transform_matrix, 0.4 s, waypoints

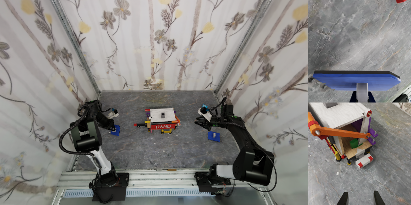R 309 -237 176, 41 71 -58, 87 -50 1, 30. L 292 336 94, -12 -39 -91, -38 -83 41, 12. Camera -127 63 893, 64 -2 -77, -1 -100 1
right matrix: 0.280 0.868 0.411 0.309 0.504 -0.497 0.707 -0.237 0.817 0.010 -0.576 0.176; gripper: 0.030
left matrix: 0.916 -0.383 -0.117 0.292 -0.397 -0.830 -0.392 0.336 0.053 0.405 -0.913 0.094; gripper: 0.012

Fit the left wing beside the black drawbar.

right matrix: 0.279 0.868 0.411 0.309 0.505 -0.497 0.706 -0.237 0.817 0.010 -0.577 0.176
left matrix: 0.535 -0.844 0.038 0.335 -0.623 -0.424 -0.658 0.258 0.571 0.328 -0.752 0.123; gripper: 0.000
